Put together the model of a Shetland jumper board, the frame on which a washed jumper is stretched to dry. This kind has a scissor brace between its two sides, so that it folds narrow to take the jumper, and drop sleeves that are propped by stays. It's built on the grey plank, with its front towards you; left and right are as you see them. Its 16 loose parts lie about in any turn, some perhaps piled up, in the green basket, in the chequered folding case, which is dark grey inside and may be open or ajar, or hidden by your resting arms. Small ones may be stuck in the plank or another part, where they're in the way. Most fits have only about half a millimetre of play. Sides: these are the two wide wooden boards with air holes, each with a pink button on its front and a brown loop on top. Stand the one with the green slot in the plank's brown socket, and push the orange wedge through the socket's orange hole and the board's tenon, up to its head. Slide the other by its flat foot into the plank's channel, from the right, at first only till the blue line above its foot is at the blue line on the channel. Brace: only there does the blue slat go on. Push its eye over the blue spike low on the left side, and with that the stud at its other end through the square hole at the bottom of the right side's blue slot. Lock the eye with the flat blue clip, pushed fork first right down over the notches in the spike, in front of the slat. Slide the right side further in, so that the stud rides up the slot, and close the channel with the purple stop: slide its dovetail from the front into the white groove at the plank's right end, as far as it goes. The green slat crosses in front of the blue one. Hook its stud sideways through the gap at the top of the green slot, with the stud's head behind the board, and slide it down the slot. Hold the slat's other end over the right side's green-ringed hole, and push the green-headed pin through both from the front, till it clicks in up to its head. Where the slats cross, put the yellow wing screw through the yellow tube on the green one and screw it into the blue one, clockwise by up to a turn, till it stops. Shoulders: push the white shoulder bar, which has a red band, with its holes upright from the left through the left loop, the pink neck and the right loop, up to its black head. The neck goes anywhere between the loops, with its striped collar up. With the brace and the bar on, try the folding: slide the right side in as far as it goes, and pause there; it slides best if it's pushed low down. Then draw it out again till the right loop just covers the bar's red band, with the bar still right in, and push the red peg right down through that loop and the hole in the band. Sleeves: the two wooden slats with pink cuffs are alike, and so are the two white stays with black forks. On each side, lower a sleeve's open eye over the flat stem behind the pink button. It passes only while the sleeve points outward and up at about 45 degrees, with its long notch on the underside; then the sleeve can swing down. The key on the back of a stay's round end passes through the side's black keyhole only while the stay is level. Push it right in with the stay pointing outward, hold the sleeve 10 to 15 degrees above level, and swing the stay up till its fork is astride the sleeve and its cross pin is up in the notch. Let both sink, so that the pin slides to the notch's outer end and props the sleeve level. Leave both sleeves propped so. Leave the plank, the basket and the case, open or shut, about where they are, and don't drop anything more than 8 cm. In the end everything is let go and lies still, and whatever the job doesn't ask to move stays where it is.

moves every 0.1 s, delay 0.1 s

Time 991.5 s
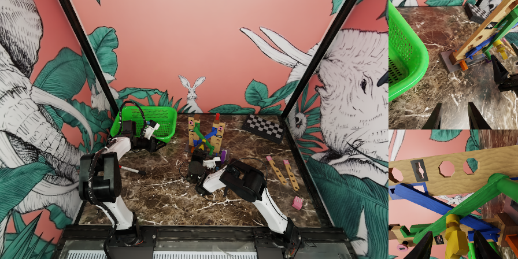C550 R511686380529499596495600503051 L461686379575554538564456436032

R498499500478501422500
R498499500478501421500
R498499499478501420500
R498499499478501420500
